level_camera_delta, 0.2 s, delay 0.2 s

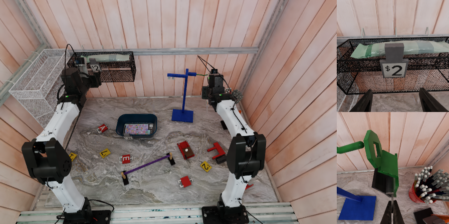R 227 623 670, 12 53 84, 99 -7 -10, 2. L -384 525 689, 0 17 99, 100 -2 0, 66. Camera 893, 0 77 64, 100 0 0

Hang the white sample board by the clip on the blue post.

R500493504502502500498 L497502508501498501501
